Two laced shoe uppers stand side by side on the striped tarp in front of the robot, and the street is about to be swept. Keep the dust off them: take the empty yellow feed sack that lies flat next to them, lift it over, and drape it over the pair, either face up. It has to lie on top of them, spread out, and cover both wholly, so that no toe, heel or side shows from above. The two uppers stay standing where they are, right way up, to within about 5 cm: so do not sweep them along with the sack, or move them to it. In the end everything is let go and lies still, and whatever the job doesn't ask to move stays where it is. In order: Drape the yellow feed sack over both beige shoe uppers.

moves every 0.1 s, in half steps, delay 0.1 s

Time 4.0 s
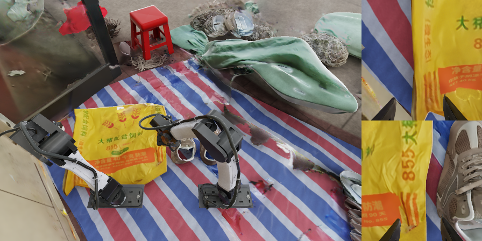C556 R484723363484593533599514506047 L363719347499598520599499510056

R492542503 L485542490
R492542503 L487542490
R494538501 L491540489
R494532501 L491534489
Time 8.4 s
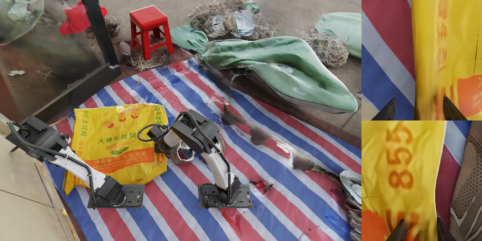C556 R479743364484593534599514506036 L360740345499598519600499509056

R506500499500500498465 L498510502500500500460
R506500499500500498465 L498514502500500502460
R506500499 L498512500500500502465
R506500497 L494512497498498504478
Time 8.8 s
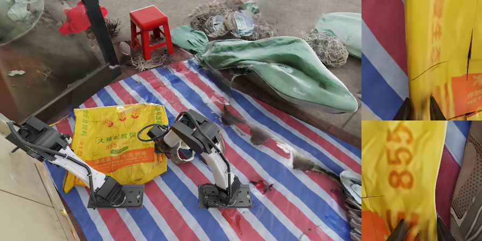C556 R479743364484593534599514506036 L362740345501598521600497508022

R506500497 L492512497497498504479
R504500498 L492512497497498504479
R504500498 L492512497497498504479
R504500500 L492512497497498504490
L491512495497498504490
L491512495497498504490
L491512495497498504490
L492512497497498504490
L492512497497498504490
L491512495497498504490
L491512495495498505490
R504486500 L492496497495498505490
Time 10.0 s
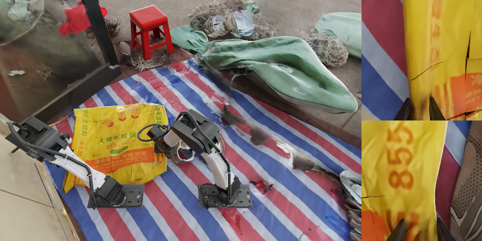C556 R479743364484593534599514506035 L362740345502598521600496508022

R506474499498500498490 L494480497495498505490
R506458501 L494460499495498505490
R503448506 L490446499495500507481
R510438513502500498481 L474430503494500515484
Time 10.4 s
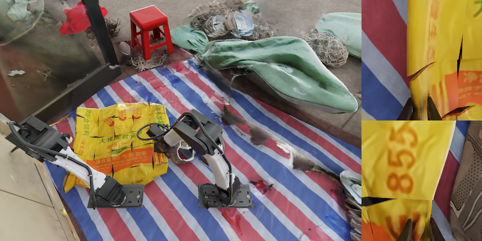C556 R479739362484593532599515506019 L365738345507597522599491509016

R508428519502500498482 L469412508494500519486
R505398540506500503482 L457378527499500524487
R497372561511500507490 L447348547505500528487
R487394562513498510490 L439370548508500531487
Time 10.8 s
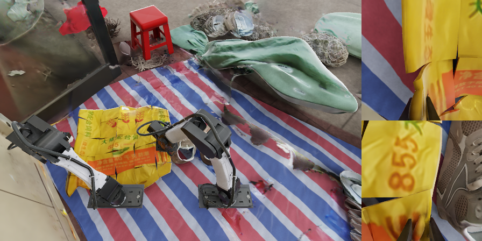C556 R484730360489595528599510504019 L370730343513598517598485509013

R490394570515498510490 L440372558512498531490
R507394572513498505490 L451370560511498527490
R506410566513500505490 L452388552509498527490
R495430557515498508490 L445410541512498531490
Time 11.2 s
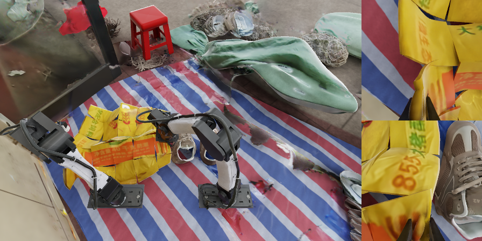C556 R483716367487594530599512505019 L370716350513597518599486508013

R496458537511498505490 L446436521508496529490
R502472530508498501490 L449448512503496526490
R502472530508500501490 L449448512503498526490
R502472532508500501490 L449448512503498526490
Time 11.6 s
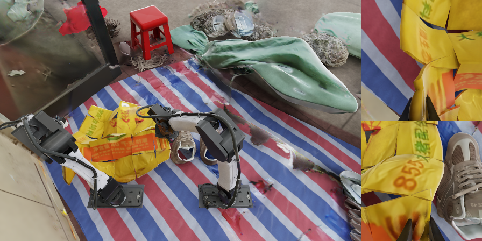C556 R482713369485593532599514506019 L369713353511597521599487508013

R505476528508502501490 L453454510503498526490
R509480525508502499490 L456460505501498524490
R509482523508502499490 L456462505501498524490
R509482523506502499490 L456462505501500524490
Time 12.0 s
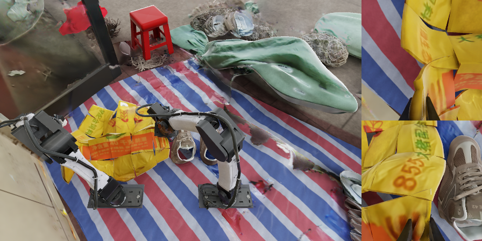C556 R482712369484593533599515507019 L368711354510597522599488508013

R509482523506502499490 L458462503501500524490
R510458533510502501490 L461436515505500522490
R511432541512502501490 L467410524508500519490
R509404557516502502490 L471380542514500518490
R506384568523502505490 L476362553518500518490
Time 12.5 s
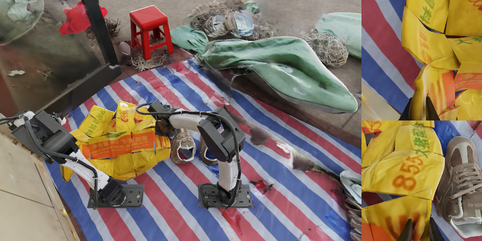C556 R483708370485593532599514507019 L369706355511597522599487508013

R509376577525502505490 L488356564522500513490
R516374579527502503490 L500356568523500509490
R521372588529502505490 L511360577527500507490
R525370592531502504490 L522364582529500505490
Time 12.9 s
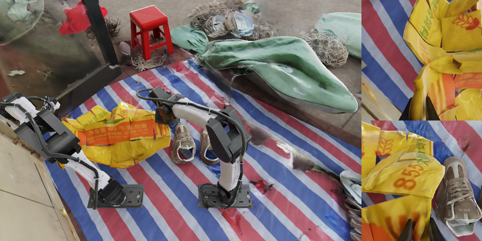C556 R484693379483591539599515507019 L369687364510595530599487506013

R536370596533502504490 L533368587529500505490
R544372599535502504490 L541372590531500502490
R561380601537502504490 L550386593530500500490
R571386600535502504490 L558396594528500499490
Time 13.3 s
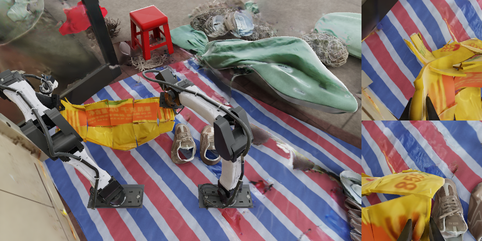C556 R489678393483585550598516507019 L375668378509590543599489502013

R573406588531502502490 L561428585521502493490
R569422574527500503490 L555454574515502492490
R564436563522500501490 L550478566511500489490
R544444547518498502490 L530494549505498491490
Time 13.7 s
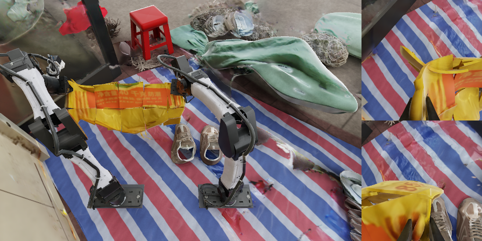C556 R502670405485580558599516504019 L386655392513583554599487496013

R546444545519498504490 L534492548507500491490
R554446546519498506490 L543488553507502491490
R571446550519500506490 L556486562509504491490
R553450538517500504490 L542490549507502493490
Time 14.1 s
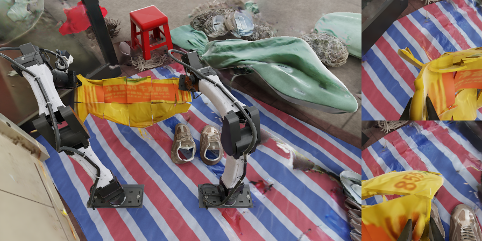C556 R511668411486578561599516504019 L394654399518581555598483493013

R552452534516500502490 L542494543503502492490
R559450535517498504490 L546494547503502490490
R576450541517500504490 L563494555503504490490
R561452535517500504490 L547496541503502492490
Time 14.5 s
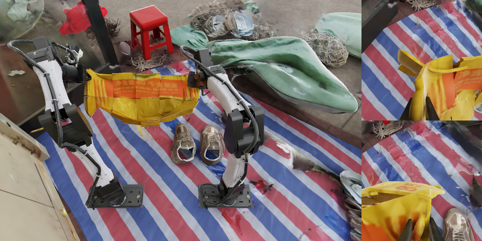C556 R521667415487577563599516502019 L403653406524579556597479489013

R556452533516498502490 L547496537503502492490
R562452533514498502490 L551496538503500492490
R579454535514500502490 L568498544503502492490
R562456531514498502490 L552500534501502494490
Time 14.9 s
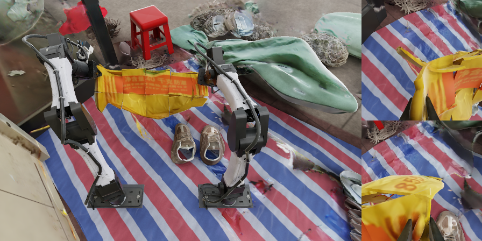C556 R534665418488575565599517499019 L416652413530577557596475484012

R560466529512496503490 L550504530499500492490
R562468531512496503490 L552506534499498494490
R579468535512498503490 L569506540499500494490
R560474533510498501490 L552506530
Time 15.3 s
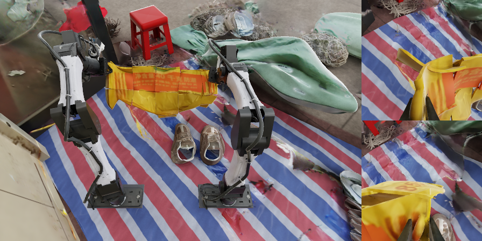C556 R544664420489574566599517498019 L425652417534575557594473481012

R556482531508496501490 L548510528498498496490
R558490533506494503490 L550512530500496496490
R577490535506496503490 L569514534500498496490
R560488531508496503490 L551518522496496497490
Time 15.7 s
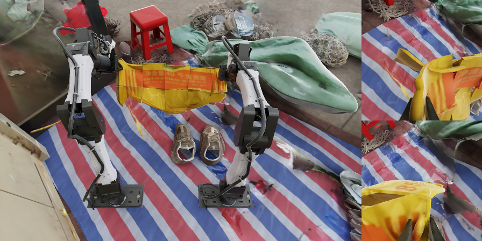C556 R555663422490574567598517496018 L436651421537573557593471477012

R558488529508494501490 L551530518492496497490
R560488529508494503490 L553536520490494497490
R572490532508494501490 L565538522490496497490
R562492527508496501490 L551538518490496497490
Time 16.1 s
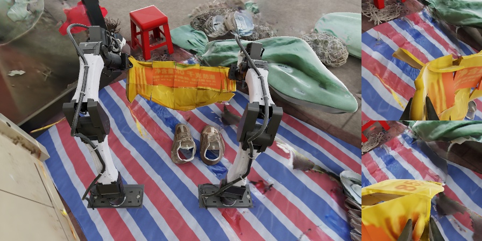C556 R566664424491574567598517495018 L447651424540572557592469475012

R550492526508494501490 L542536515492496499490
R537490526508492503490 L532530512494494499490
R539488525510492503490 L533532508492494499490
R537490524510494503490 L529536505490494499490
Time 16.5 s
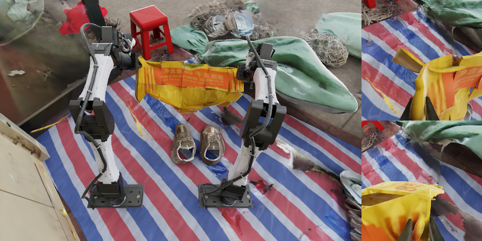C556 R575665425491574567598517494018 L456653426542571556591467474012

R529488523508494503490 L523536505490496501490
R523486523508494501490 L517536506490496501490
R521486524510494501490 L515536506490496501490
R521486524510494503490 L513532506492496501490
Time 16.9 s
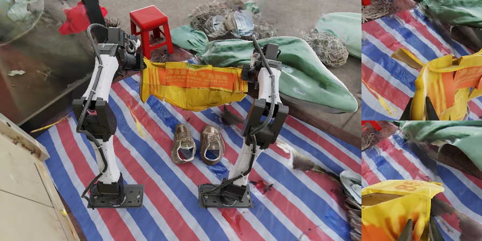C556 R580666425491574567598517494018 L460655427542572555591466474012

R521488524508496503490 L515526506494496501490
R521488524508496503490 L515526506494496501490
R517488522508496501490 L508528503492496501490
R511486521510494503490 L504528503492496501490
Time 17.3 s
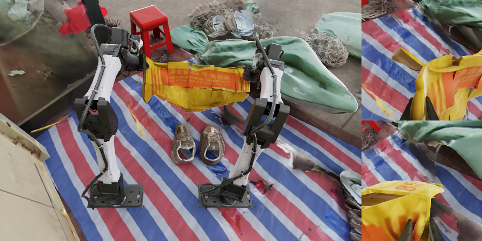C556 R582666425491574567598517494018 L463655427543572555590466474012

R507486521510494503490 L500528504492496503490
R506486519508496503490 L498528502492496503490
R506486519508496503490 L498526502494496503490
R507486521508496501490 L498524502494496503490
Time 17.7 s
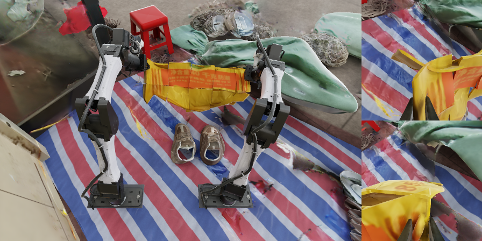C556 R583666425491574567598517495018 L463656427542572555591466475012

R504488518508496501490 L498522502494496503490
R503492512 L498518500
R503494506 L496512500
R502496504 L496506498
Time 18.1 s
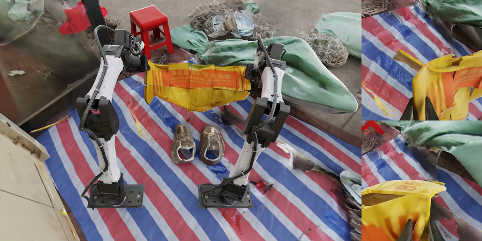C556 R583665427488572569598518497018 L464658428541574554591466477012

R502498502
hold
hold
hold
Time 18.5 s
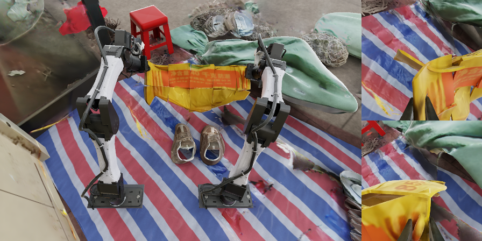C556 R583664428488571569598519498018 L464658427541574554591466477012

hold
hold
hold
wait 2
R503530494494502499490 L498528496496500500490
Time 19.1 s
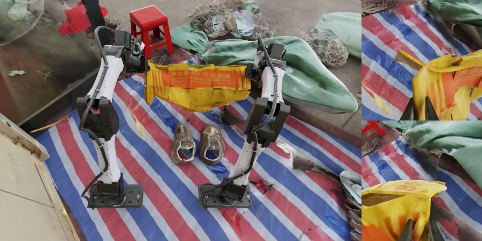C556 R583664428488571570598518498018 L464658427541574554591466477012

R505558487488502499490 L497556490490500501490
R504580463480502500490 L496566470486500500490
R505592439474502501490 L496554454486500500490
R506574437478502499490 L496528452490500499490
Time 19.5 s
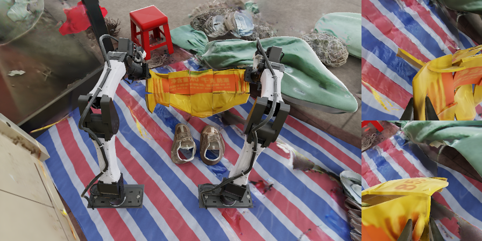C556 R583672426487574566598519497018 L464672424541579546591464480011

R507540427483502496490 L499494442496500498490
R508512416489502493490 L498484432498500498490
R507498407491500493490 L501482421498500496490
R508490431495500493490 L502476447
